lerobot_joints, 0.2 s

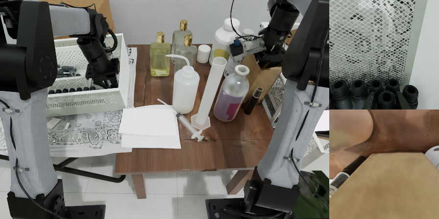R joints -15 124 116 -87 0 -105, 384 -333 127, -7 3 -100, 100 0 -7, 22. L joints -8 123 96 -60 11 -10, 413 141 41, 2 -19 -98, 3 -98 19, 27. Camera -98 -1 554, 62 -5 -78, -5 -100 2
{"right_j1.pos": -14.9, "right_j2.pos": 123.7, "right_j3.pos": 116.0, "right_j4.pos": -87.1, "right_j5.pos": -0.4, "right_j6.pos": -105.1, "right_grip.pos": 24, "left_j1.pos": -8.0, "left_j2.pos": 123.4, "left_j3.pos": 95.6, "left_j4.pos": -59.6, "left_j5.pos": 10.6, "left_j6.pos": -10.3, "left_grip.pos": 29}

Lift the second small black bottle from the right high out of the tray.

{"right_j1.pos": -14.9, "right_j2.pos": 123.7, "right_j3.pos": 116.0, "right_j4.pos": -87.1, "right_j5.pos": -0.4, "right_j6.pos": -105.1, "right_grip.pos": 13, "left_j1.pos": -8.2, "left_j2.pos": 122.7, "left_j3.pos": 94.9, "left_j4.pos": -59.5, "left_j5.pos": 10.7, "left_j6.pos": -10.4, "left_grip.pos": 31}
